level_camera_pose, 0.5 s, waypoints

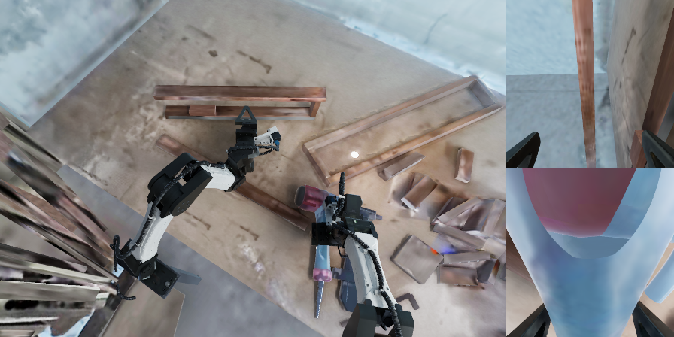R 228 927 169, -14 98 14, 99 15 0, 74. L -20 816 546, 2 -3 100, -2 100 3, 94. Camera 955, 0 92 40, 100 0 0
R557732292486598514599515500074 L495704387502497600498600503094

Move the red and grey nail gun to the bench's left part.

R557731292485598514599515500000
